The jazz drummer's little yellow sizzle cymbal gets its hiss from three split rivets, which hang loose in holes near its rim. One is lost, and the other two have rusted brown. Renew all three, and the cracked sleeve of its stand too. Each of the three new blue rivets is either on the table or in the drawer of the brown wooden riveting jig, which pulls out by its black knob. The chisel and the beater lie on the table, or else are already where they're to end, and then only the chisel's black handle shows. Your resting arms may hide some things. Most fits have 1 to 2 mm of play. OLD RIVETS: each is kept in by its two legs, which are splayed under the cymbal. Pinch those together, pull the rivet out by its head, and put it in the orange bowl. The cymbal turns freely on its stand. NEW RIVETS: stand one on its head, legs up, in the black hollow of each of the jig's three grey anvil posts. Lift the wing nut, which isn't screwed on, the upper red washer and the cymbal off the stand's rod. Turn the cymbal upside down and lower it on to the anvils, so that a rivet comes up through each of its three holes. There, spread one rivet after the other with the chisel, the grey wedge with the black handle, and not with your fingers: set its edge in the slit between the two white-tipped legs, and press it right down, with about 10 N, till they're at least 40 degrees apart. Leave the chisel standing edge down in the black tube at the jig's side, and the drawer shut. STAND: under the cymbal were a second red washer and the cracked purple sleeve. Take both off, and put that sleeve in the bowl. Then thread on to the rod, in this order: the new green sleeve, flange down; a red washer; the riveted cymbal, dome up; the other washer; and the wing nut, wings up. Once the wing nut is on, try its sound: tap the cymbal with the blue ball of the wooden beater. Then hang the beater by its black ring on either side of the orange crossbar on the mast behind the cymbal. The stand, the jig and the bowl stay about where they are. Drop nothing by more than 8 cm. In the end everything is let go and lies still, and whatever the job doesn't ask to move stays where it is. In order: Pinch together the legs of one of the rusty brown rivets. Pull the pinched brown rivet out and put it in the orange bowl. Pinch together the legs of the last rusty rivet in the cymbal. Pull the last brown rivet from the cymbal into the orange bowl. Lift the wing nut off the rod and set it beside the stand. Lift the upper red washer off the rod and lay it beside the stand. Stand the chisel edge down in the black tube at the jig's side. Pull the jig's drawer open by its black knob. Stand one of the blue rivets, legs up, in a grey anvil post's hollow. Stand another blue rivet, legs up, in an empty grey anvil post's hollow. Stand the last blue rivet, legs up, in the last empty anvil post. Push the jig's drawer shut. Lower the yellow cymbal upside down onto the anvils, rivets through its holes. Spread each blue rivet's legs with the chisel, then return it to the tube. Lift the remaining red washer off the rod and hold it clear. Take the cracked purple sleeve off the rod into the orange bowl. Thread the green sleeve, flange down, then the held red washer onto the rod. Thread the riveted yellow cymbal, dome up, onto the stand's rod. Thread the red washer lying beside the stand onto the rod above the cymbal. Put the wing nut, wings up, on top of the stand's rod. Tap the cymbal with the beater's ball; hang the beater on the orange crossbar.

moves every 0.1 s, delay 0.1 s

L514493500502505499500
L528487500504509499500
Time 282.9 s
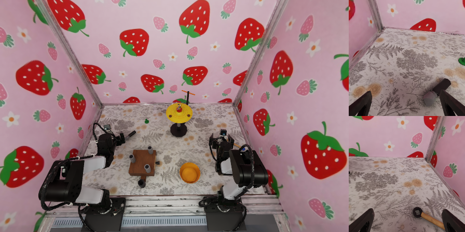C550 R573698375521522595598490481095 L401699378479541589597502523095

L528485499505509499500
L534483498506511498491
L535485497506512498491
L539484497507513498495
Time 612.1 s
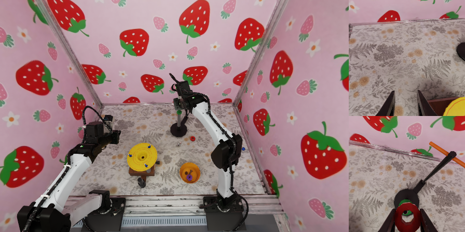C550 R507655402484572568598501522034 L417673364511562577599498488031

R497501503 L470508480497501502500
R497501502 L477507481497502502500
R497501502 L484506483497503502500
R498501501 L489506486497504502500
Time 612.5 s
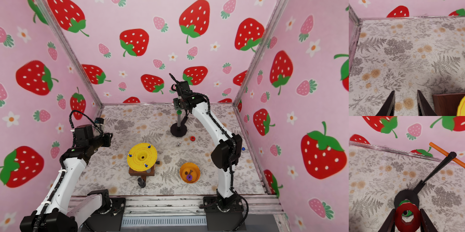C550 R507655403485571569598501521034 L405674360506564576600498493031

R498501501 L491505487498504502500
R499502501 L493505488498504502500
L495504489499504501500
L497503490499503501500
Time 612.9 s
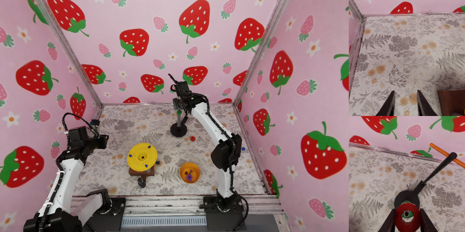C550 R507655403485570569598500521034 L401675357506566575600499494031

L497503491499503501500
L498502492499503501500
L496503492499503501500
L499502493499503501500
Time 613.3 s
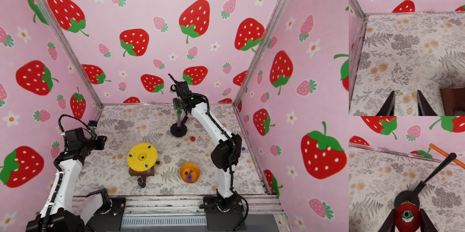C550 R507655403485570569598500520034 L398675356505566575600499494031

L502502494499503501500
L505501495500504501500
L505501496500503501500
L504501496500503501500
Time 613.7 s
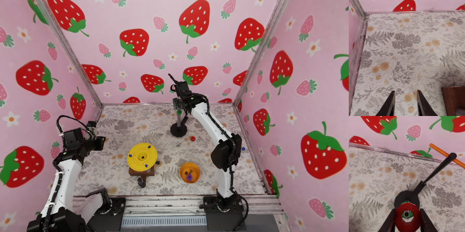C550 R507655403485570569598500520034 L398676356505566575600499494031

L504501496
L504501496
L503501497
L502501499
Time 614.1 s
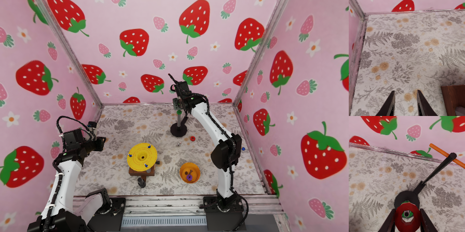C550 R507655403485570569598500520034 L398676355506566575600500492031

hold
hold
hold
R500503500
R499506499500499500500
